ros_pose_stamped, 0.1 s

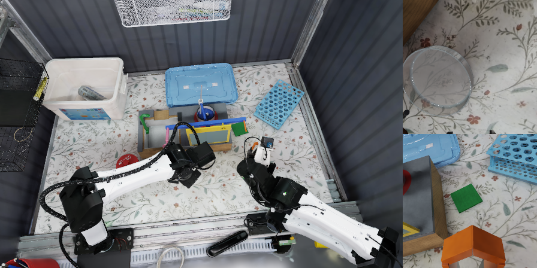R 215 -242 150, 85 -9 -52, -22 -96 -18, 25. L 189 4 89, 22 3 -98, -69 -70 -18, 24. Camera -91 -49 923, 46 -3 -89, -10 -99 -2
right_pose: {position: {x: 0.2154, y: -0.2421, z: 0.1501}, orientation: {x: -0.861, y: 0.141, z: -0.488, w: 0.026}}
right_gripper: {position: 0.0251}
left_pose: {position: {x: 0.1885, y: 0.0035, z: 0.0890}, orientation: {x: -0.917, y: 0.384, z: -0.097, w: 0.055}}
left_gripper: {position: 0.0243}

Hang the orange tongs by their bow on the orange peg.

right_pose: {position: {x: 0.2257, y: -0.2277, z: 0.1847}, orientation: {x: -0.820, y: 0.055, z: -0.570, w: -0.001}}
right_gripper: {position: 0.0205}
left_pose: {position: {x: 0.1886, y: 0.0035, z: 0.0890}, orientation: {x: -0.916, y: 0.385, z: -0.096, w: 0.055}}
left_gripper: {position: 0.0244}
